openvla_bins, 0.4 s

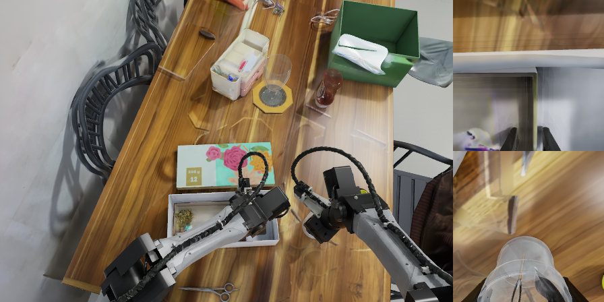R 247 193 846, -8 33 94, 75 -60 28, 66. L 48 202 878, -1 25 97, 100 -2 2, 25. Camera 897, -1 -44 -90

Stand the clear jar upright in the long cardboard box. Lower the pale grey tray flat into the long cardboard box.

127 134 114 116 126 123 165 126 105 87 155 140 132 70
